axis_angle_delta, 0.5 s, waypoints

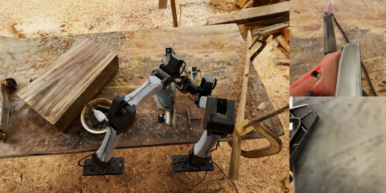R 416 -162 135, 54 83 -13, 19 -27 -94, 79. L 484 -146 178, 76 -22 -61, -13 -97 18, 50. Camera -105 10 971, 46 -1 -89, -4 -100 -1

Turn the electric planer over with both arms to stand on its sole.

right position: -0.2 0.2 0.2; rotation: 0.58 0.35 0.73 1.4; gripper: 3.8
left position: -1.5 1.1 3.5; rotation: -0.88 -0.31 -0.36 3.5; gripper: 5.2
